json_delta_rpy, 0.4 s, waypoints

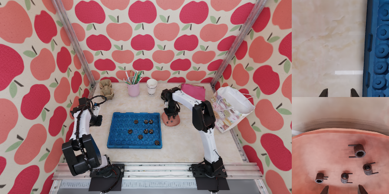R 343 -117 40, -21 -8 -97, 27 -96 2, 32. L 258 395 114, 24 0 -97, -2 -100 0, 26. Camera -128 80 875, 63 0 -78, 0 -100 0

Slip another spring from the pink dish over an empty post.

{"right": {"position": {"x": -7.3, "y": -5.8, "z": 0.6}, "rotation": {"roll": -0.1, "pitch": 2.7, "yaw": -0.8}}, "left": {"position": {"x": -0.1, "y": -0.4, "z": -0.2}, "rotation": {"roll": 0.2, "pitch": 0.0, "yaw": 0.2}}}
